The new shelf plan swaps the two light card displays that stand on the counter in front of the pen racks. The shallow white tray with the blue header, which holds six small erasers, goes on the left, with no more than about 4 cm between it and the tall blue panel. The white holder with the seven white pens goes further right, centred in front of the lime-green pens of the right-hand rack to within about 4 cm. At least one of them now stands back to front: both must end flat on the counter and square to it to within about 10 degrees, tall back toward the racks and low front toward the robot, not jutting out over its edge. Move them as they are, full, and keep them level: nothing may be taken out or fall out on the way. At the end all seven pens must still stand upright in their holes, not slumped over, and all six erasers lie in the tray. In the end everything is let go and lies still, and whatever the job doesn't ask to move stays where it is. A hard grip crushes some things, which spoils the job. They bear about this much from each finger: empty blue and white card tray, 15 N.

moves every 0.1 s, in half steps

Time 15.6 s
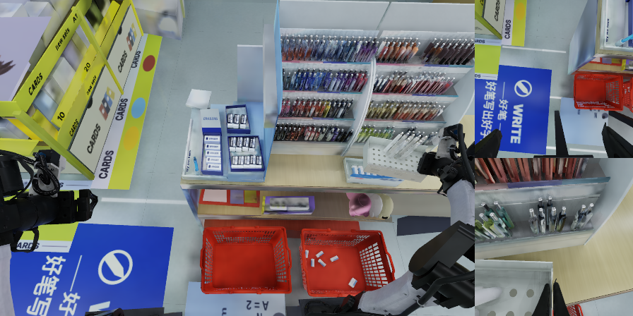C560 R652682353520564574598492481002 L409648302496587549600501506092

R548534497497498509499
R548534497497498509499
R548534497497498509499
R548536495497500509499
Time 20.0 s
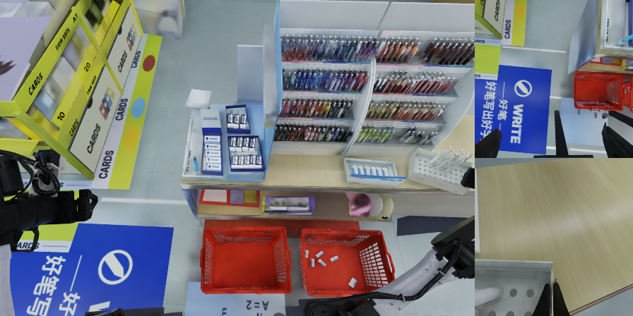C560 R704706351531564570594491467002 L409648302496587549600501506092

R487568492494498511499
R491542495497498507499
R495516497
R497516496
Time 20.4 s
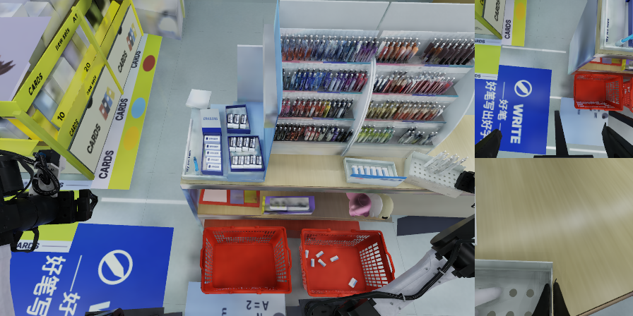C560 R703711351529565570594494467002 L409648302496587549600501506092

R499514494
R499516494
R499516494
R499514494
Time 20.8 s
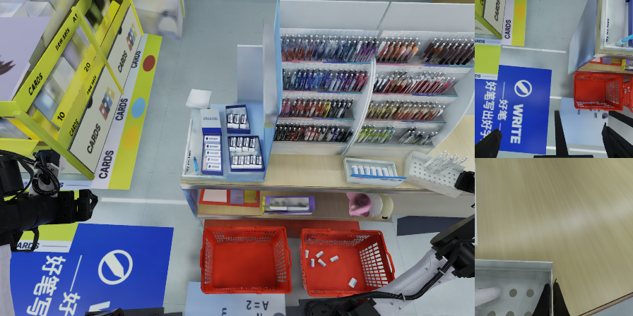C560 R703711351529565570594494467002 L409648302496587549600501506092

R499514494
R499514494
R499514494
R499514494
R499514494
R499502496
R500492498498500498499
R500492498498500498522
R500492498498500498522
R502488500500502498514
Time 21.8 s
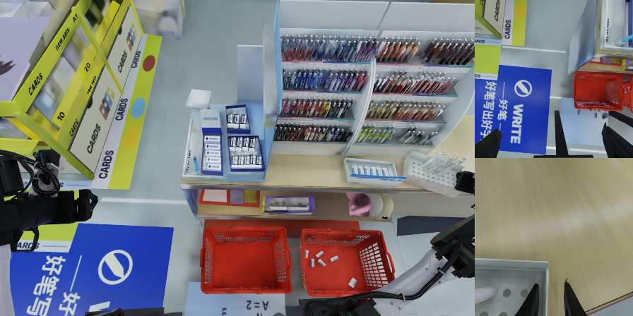C560 R703711351529566570595492469022 L409648302496587549600501506092

R500488500
R500488500
R500488500
R502472500504502499500
R502456500506502497500
R504440499507502495500
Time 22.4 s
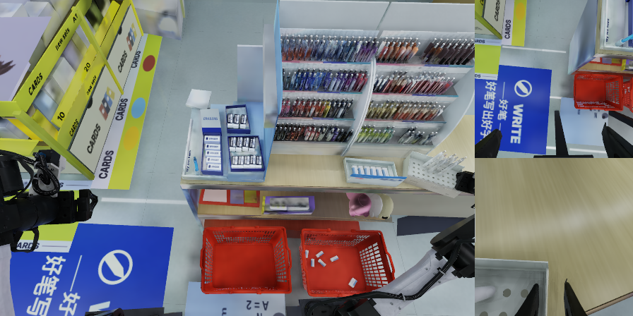C560 R703711351529566570595492469022 L409648302496587549600501506092

R506424499509502491500
R508408501510502488500
R510392502512502486500
R514376502516502483500
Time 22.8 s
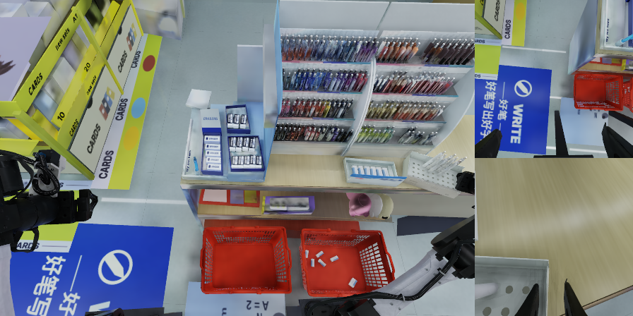C560 R702710350529567569594492468022 L409648302496587549600501506092

R514364502517500481500
R509366478516500483500
R501372453514500486500
R493382430512500488500
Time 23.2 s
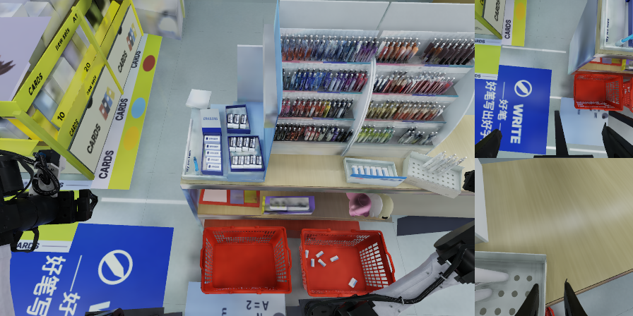C560 R701701345532565569594490466022 L409648302496587549600501506092

R488386425513498490500
R489396441512494488500
R466410465509486491500
R440428477503480495500
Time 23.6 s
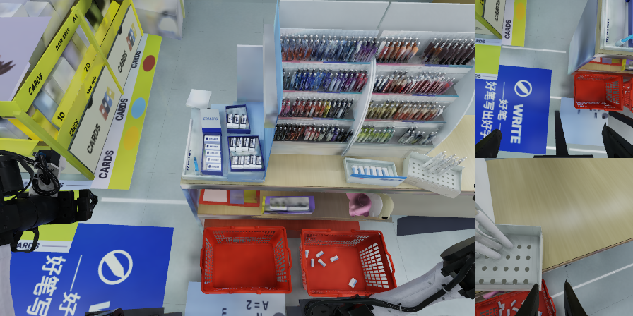C560 R699696334532566568593490466022 L409648302496587549600501506092

R420442492502474498500
R415444503501472496500
R413446512501470496500
R438444518503476493500
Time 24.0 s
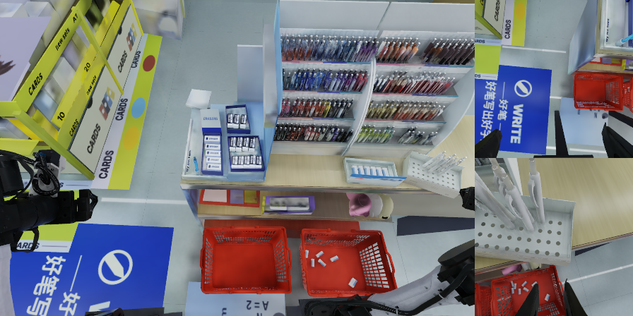C560 R685697330520573565597495476022 L409648302496587549600501506092

R435446522505476493500
R428450517503476493500
R413456514500472498500
R436448518503476493500
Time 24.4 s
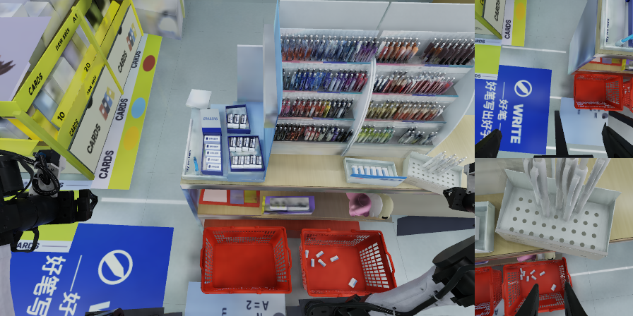C560 R672699330510578562599498487022 L409648302496587549600501506092

R438450520503476493500
R430456517501476496500
R416462517498472498500
R442456519503478493500
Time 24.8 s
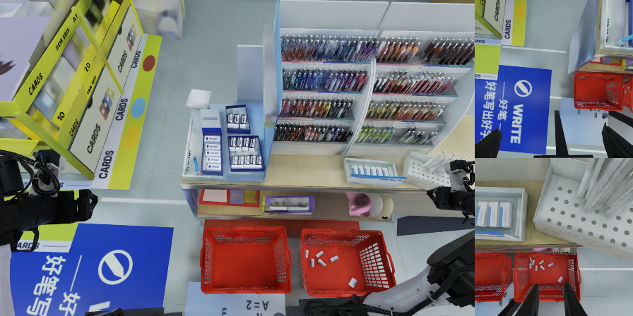C560 R661700330500582557600502497022 L409648302496587549600501506092

R447456521501474492500
R438460518497468492500
R449458520498470490500
R454450531502466486500
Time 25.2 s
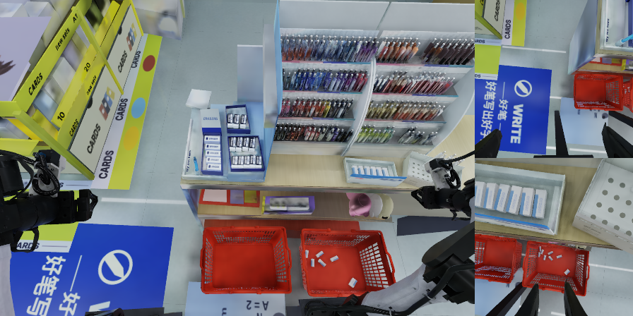C560 R648703329487587548599507513022 L409648302496587549600501506092

R459448533500462486500
R462446540499454484500
R467452546501450482500
R473470545499448482500
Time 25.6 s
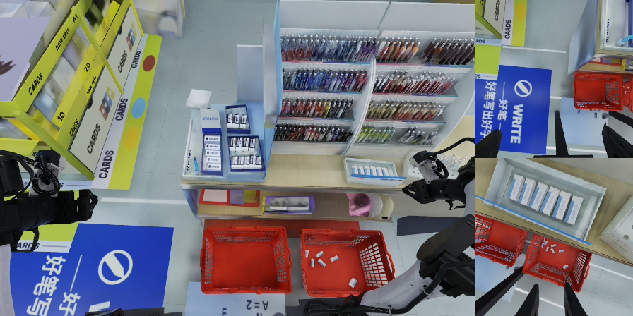C560 R639698332480590538594507534022 L409648302496587549600501506092

R472482541497448482500
R477482544499448482500
R477480544499448482500
R481480544501448482500
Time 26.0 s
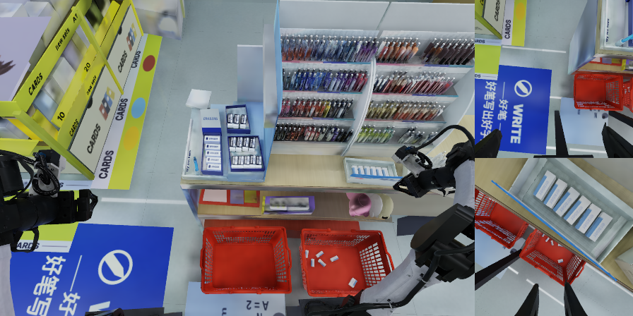C560 R633698335475594524582507557022 L409648302496587549600501506092

R481482544503446481500
R482484541505446481500
R484486541505446481500
R484488541505446481500
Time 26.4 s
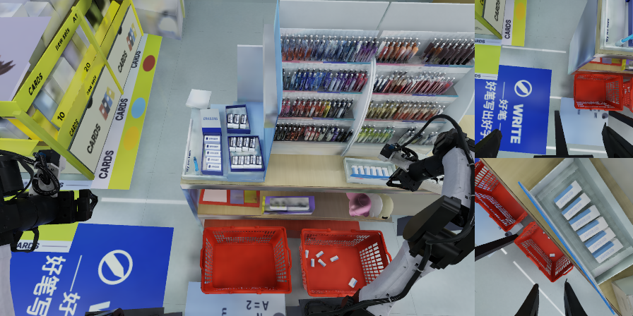C560 R628699339476596513564505577022 L409648302496587549600501506092

R486490541507446483500
R486492541509446482500
R488492538510446484500
R495490531510460486500
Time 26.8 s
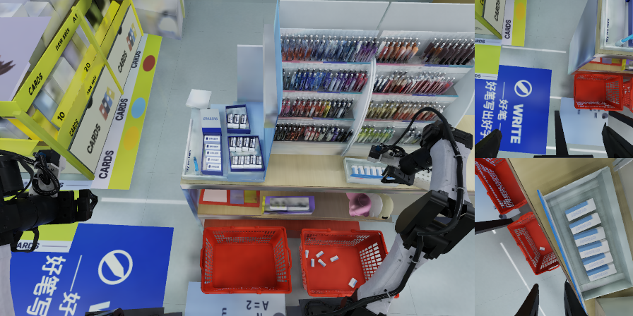C560 R625700342479598506542503591022 L409648302496587549600501506092

R497490531510464488505
R497490531511466490505
R493490531511466490500
R491492532509466491500
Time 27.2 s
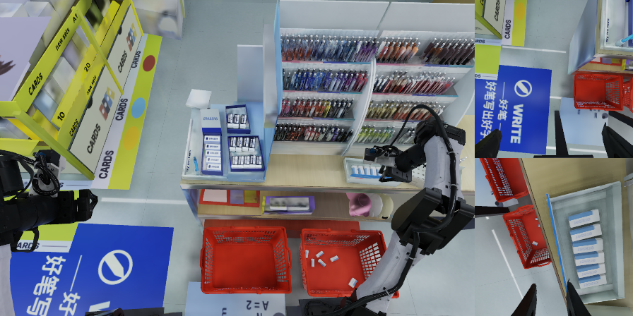C560 R623700344482598504526501596026 L409648302496587549600501506092

R491490532511466490500
R491492534511464490500
R494490529511472492500
R498488525509482495500
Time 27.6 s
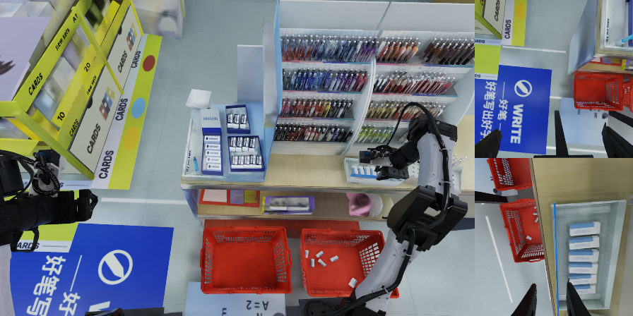C560 R622701346485599502511500599026 L409648302496587549600501506092

R501486522510490496500
R503486522510494496500
R501488520510496498500
R501488520508498499500
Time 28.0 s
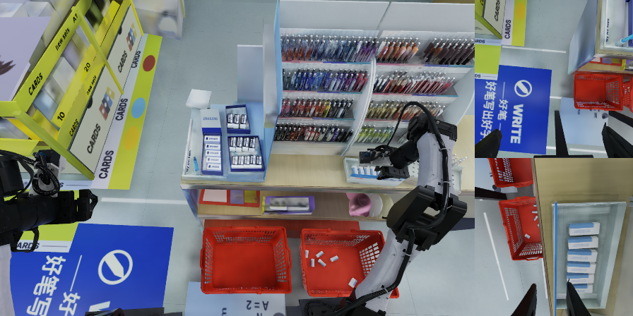C560 R622701347486599502509499600026 L409648302496587549600501506092

R499488518508498499500
R498492512
R497498507
hold
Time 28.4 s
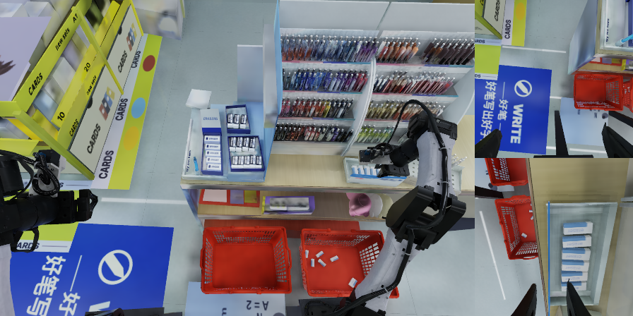C560 R622700348486599504508497600026 L409648302496587549600501506092

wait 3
R507514495496500501500
R519528489492500501500
R519544489490500500500
R513552494492500499500
R513552490494502499500
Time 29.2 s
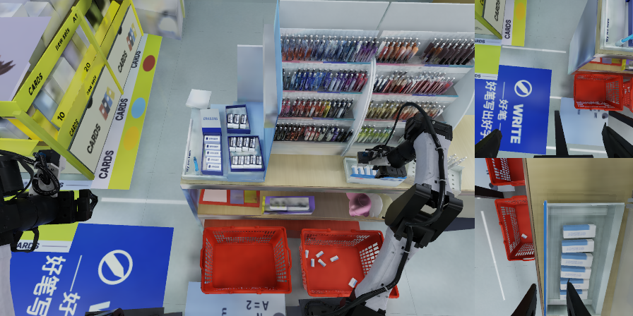C560 R622705349486599503506498600026 L409648302496587549600501506092

R510554484492502499500
R507540481492502499500
R509534482492502499500
R510532484494502499500
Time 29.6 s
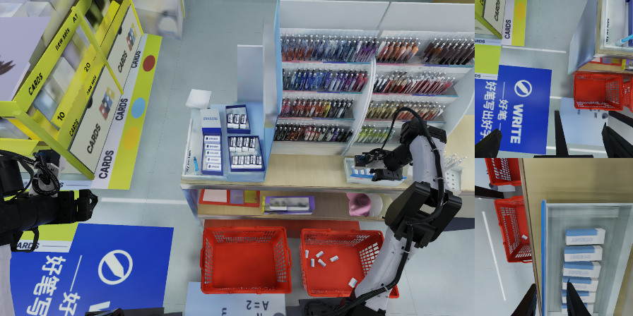C560 R622710349485599502506499600026 L409648302496587549600501506092

R510532484493502497500
R509534482494502499500
R510530484494502499500
R510528486494502499500
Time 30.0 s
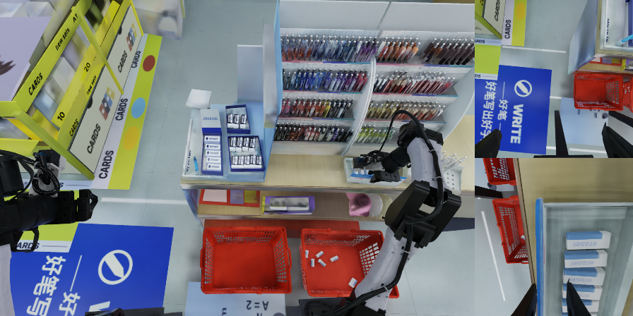C560 R622713349485599502506499600026 L409648302496587549600501506092

R510524486494502499500
R510528484492502499500
R510532484492502499500
R510530486492502499500
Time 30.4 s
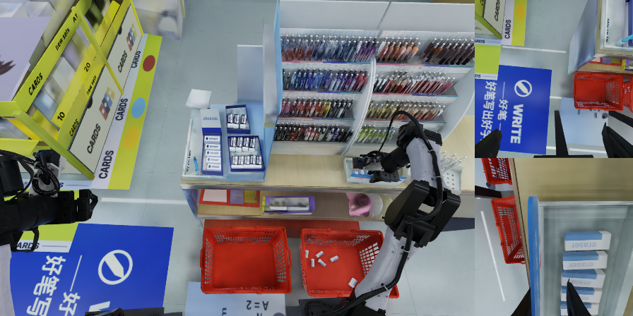C560 R622714350485599502506499600026 L409648302496587549600501506092

R510524484494502499500
R510520484494502499500
R510516484494502499500
R510514484494502499500
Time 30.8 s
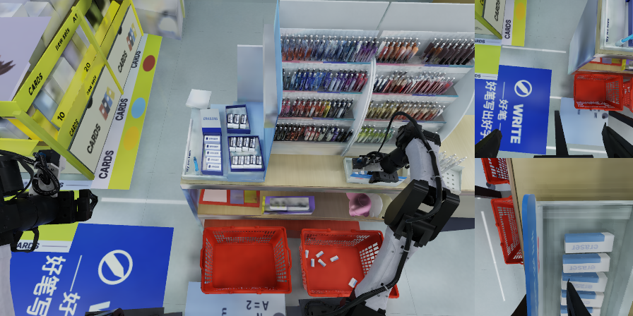C560 R622715350485599502506499600026 L409648302496587549600501506092

R510514484494502499500
R510514484494502499500
R508510489
R505506493
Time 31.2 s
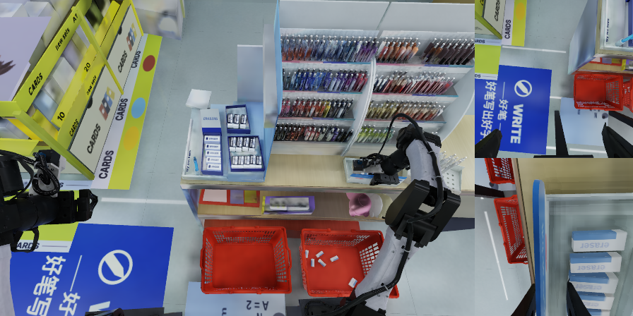C560 R623717348485599500507501600026 L409648302496587549600501506092

R502504498
hold
hold
hold
hold
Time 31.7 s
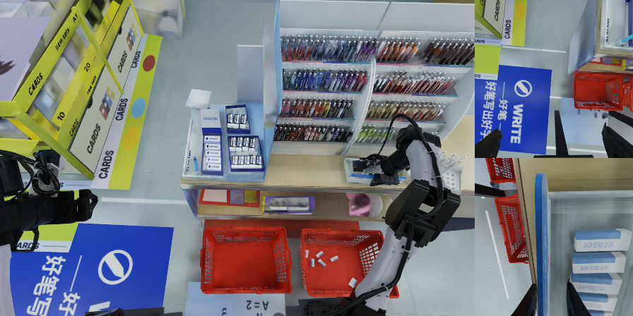C560 R624717348486599499507502600026 L409648302496587549600501506092

R500498500500500500479
R498498500500500500479
R500498500500500500492
hold
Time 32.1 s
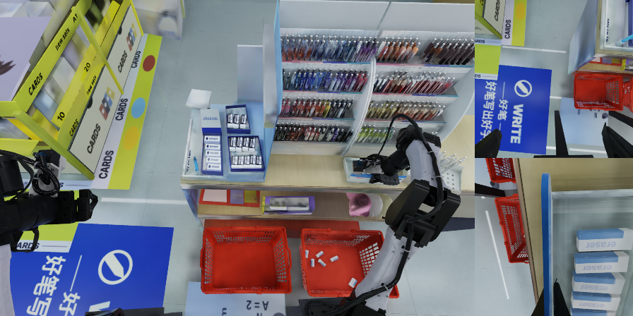C560 R624717348486599499507502600002 L409648302496587549600501506092

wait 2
R498494500
R498490500
R500482502
R501474504
R501466506
R504462512
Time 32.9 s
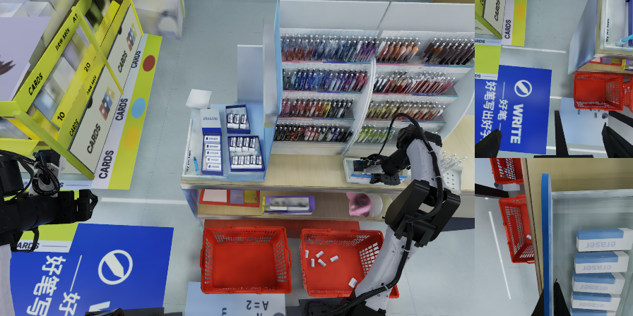C560 R623716347485599497507504600002 L409648302496587549600501506092

R504468514
R504476512
R504482510
R501482508
R503482508
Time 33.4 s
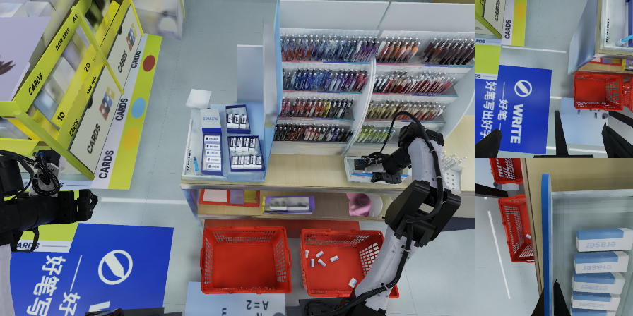C560 R623714347485599498507503600002 L409648302496587549600501506092

R503482508
R501484508
R501488506
R501492504
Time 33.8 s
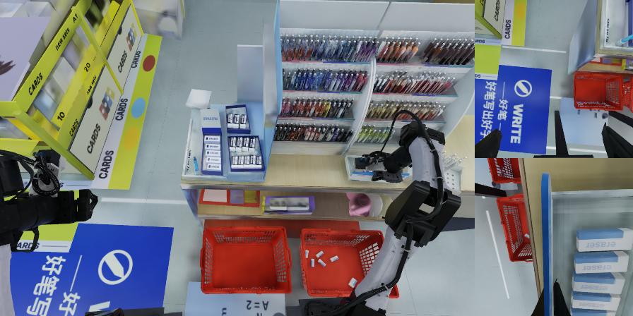C560 R624713348486599499507502600002 L409648302496587549600501506092

R501492504
R498496502
hold
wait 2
R490494489500502500500
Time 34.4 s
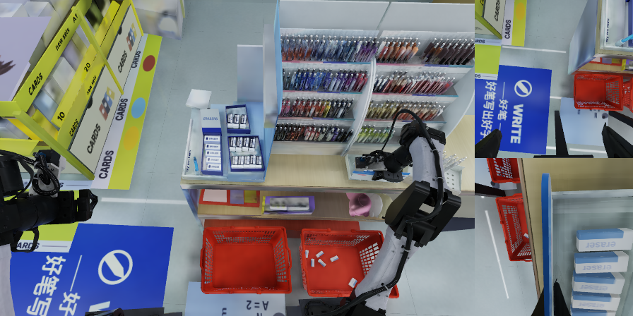C560 R624712348486599500507501600002 L409648302496587549600501506092

R483490480500506500500
R461482460498516500500
R448464451504526497500
R440454455506538497500
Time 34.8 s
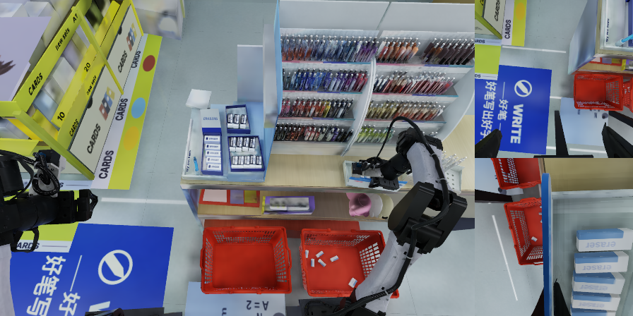C560 R619713341485599498515504599002 L409648302496587549600501506092

R434456464506546497500
R437472475502554500500
R440484479500558502500
R445490484500560502500
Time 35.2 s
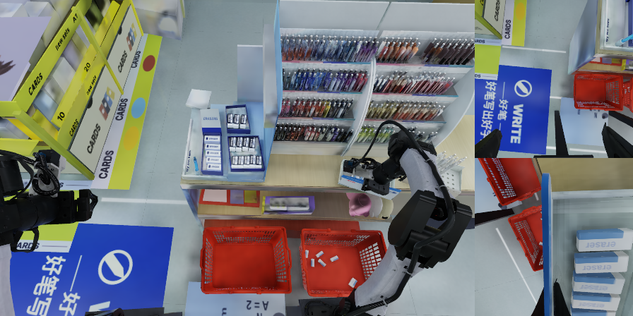C560 R610710337488599502537503593002 L409648302496587549600501506092

R445488486500560502500
R446484490502560502500
R446484494502560502500
R449486496502560500500
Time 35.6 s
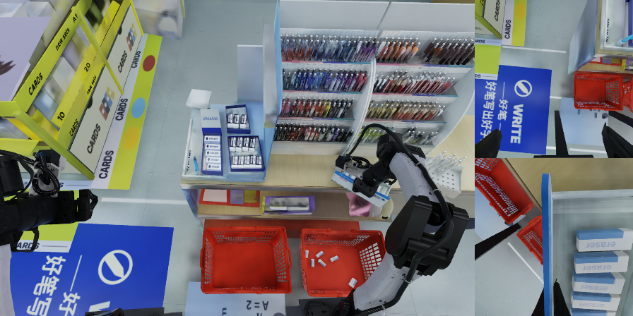C560 R602709336489599505561503579002 L409648302496587549600501506092

R449488498502562500500
R451490498502562500500
R453490499502562498500
R458490503502562498500
